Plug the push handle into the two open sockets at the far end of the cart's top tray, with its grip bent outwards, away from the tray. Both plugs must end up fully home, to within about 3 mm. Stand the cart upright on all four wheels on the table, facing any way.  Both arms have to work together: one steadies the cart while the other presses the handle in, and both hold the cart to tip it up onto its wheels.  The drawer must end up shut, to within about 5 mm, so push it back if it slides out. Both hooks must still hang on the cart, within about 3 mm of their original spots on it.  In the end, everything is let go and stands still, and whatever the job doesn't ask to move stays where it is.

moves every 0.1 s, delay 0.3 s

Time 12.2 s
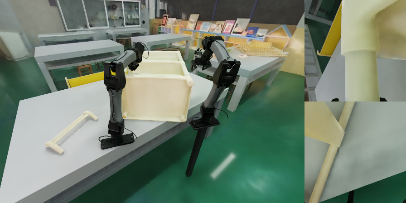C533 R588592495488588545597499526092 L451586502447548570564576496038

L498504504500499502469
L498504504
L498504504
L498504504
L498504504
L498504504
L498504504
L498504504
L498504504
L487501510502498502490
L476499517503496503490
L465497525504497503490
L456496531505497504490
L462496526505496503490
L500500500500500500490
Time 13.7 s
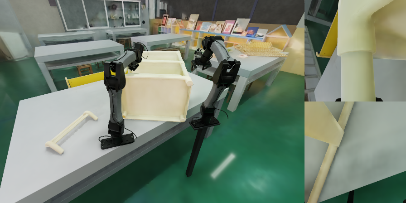C533 R588592495488588545597499526092 L450587504448548571564576495031

L500500500
L501500498
hold
L498494500502499500490
L496488502505498500490
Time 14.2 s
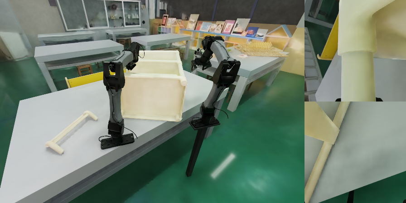C533 R588592495488588545597499526092 L445587507449548571564577494031

L492482505507498500490
L488475508510498500490
L483468512513498500490
L478461516515499500490
L473454520518499500490
L470447522521499500490
L470447525521499500490
L471446527522500500490
L472444528522500500490
L473443529522501500490
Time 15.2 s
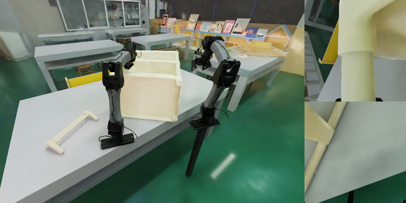C533 R588592495488588545597499526092 L440587510451547573563577492031

L473442530522502501490
L474441530522502501490
L475440529522503501490
L476439529523503501490
L477438528523504502490
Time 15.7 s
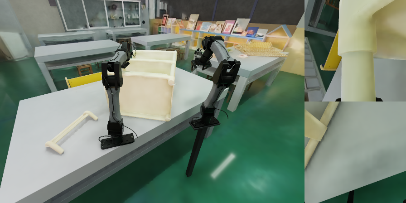C533 R588592495488588545597499526092 L432587517455547576562578489031

L477437528523504502490
L479436528523505502490
L480436527523505502490
L485446523519505501490
L490453519516505501490
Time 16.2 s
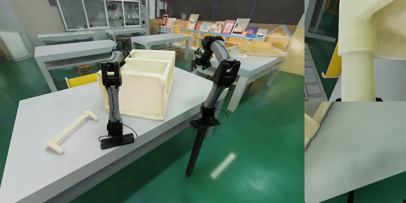C533 R588592495488588545597499526092 L424587525459547578561578486031

L494459516514504500490
L497460513514504500490
L499465511512504500490
L501469510511504499490
L501472510510504499490
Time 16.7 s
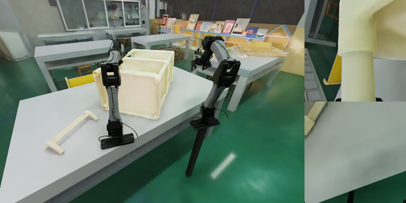C533 R588592495488588545597499526092 L419587530462546580560578484031

L501475510509504499490
L502478510508504499490
L502480510507504499490
L502483510506505499490
L502484510506505499490
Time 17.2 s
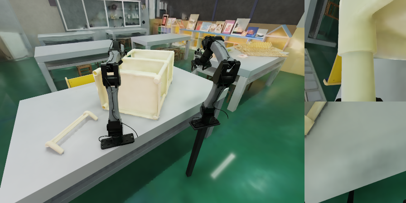C533 R588592495488589545597499526092 L419587530462546580560578484031

L503484509506504499490
L503483509506504499490
L503483509506504499490
L503483509506504499490
L503483508506504499490
L504484507506504499490
